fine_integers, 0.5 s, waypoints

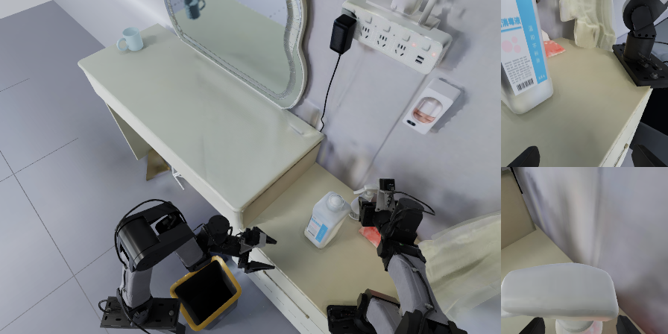R 313 -350 131, 87 4 -49, 5 -100 1, 56. L 157 -53 74, -11 -97 -20, -99 11 1, 72. Camera -117 -2 932, 56 2 -83, 3 -100 0
31305,-34993,13073,-27009,-763,-15768,5647,15703,-5254,7447,12756,-14010,10250,7169

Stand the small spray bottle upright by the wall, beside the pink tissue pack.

27999,-34754,15143,-26996,-973,-15208,5684,15703,-5260,7457,12771,-14009,10253,7160
